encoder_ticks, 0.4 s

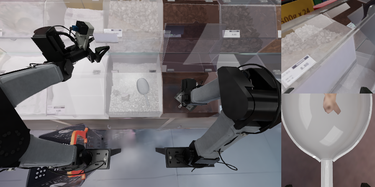R joints -4 112 35 8 20 41, 305 -310 23, 30 -37 -88, -75 -66 3, 79. L joints 7 97 57 27 52 25, 465 157 335, 70 -70 -14, -71 -66 -25, 76. Camera 51 -3 671, 43 -2 -90, -2 -100 2
2005,3327,2442,2137,2281,2511,79,2132,3151,2697,2355,2639,2328,76

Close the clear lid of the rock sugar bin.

2005,3327,2442,2137,2281,2511,80,2011,2717,2400,2210,2364,2644,74
